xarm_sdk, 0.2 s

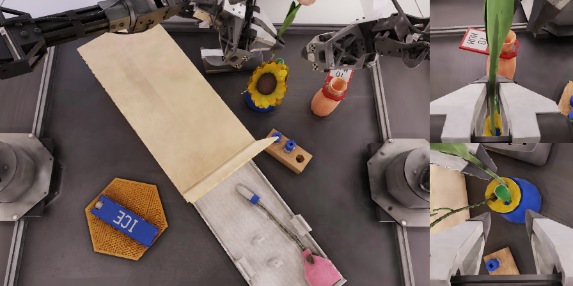R 197 -193 241, 38 52 -76, 48 -82 -32, 31. L 237 -131 212, -15 -90 -40, -99 14 6, 4. Camera -148 -5 773, 30 0 -95, 1 -100 1
right.set_servo_cartesian([196.9, -193.3, 241.4, -157.1, -34.2, 17.0])
right.set_gripper_position(429)
left.set_servo_cartesian([236.9, -130.6, 212.4, 171.1, -66.1, -90.0])
left.set_gripper_position(50)

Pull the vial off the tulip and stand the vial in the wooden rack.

right.set_servo_cartesian([196.8, -193.4, 241.3, -157.1, -34.2, 17.0])
right.set_gripper_position(415)
left.set_servo_cartesian([237.9, -130.8, 189.3, 168.8, -64.6, -87.9])
left.set_gripper_position(0)
